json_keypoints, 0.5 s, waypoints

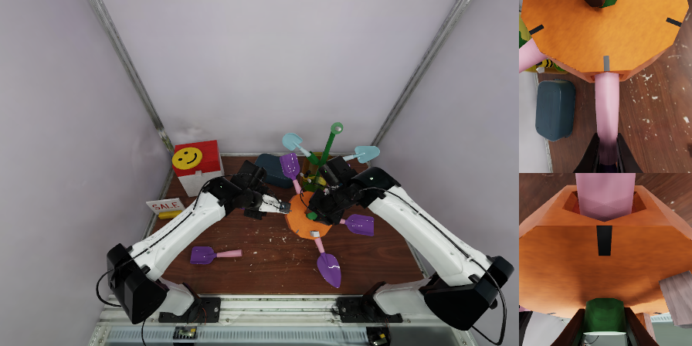R 245 -111 228, 13 33 -93, -56 -75 -35, 32. L 283 35 221, 27 -51 -81, -87 23 -44, 18. Camera -49 63 800, 64 1 -77, 0 -100 -1
{"right": {"points": [229.2, -151.0, 339.7, 259.3, -91.6, 236.5, 230.2, -130.6, 218.6]}, "left": {"points": [249.6, 96.6, 318.9, 266.1, 39.5, 213.0, 299.0, 30.8, 229.6]}}

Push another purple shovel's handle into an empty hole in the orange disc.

{"right": {"points": [232.3, -141.6, 348.0, 255.6, -82.9, 245.4, 245.3, -97.6, 236.6]}, "left": {"points": [249.2, 69.4, 319.3, 272.0, 4.7, 220.3, 289.1, -0.1, 229.5]}}
